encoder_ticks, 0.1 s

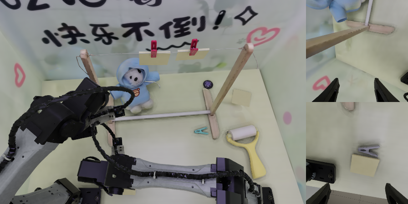R joints 83 122 109 -69 4 76, 67 132 108, 9 13 -99, 12 -98 -12, 84. L joints -37 73 85 -87 -21 44, 220 222 261, 41 15 -90, -88 -18 -44, 57. Camera -11 21 872, 41 0 -91, 0 -100 0
2990,3436,3287,1268,2092,2912,84,1631,2879,3016,1058,1804,2544,57

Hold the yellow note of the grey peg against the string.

2982,3511,3308,1235,2044,3000,83,1633,2883,3017,1047,1778,2534,57
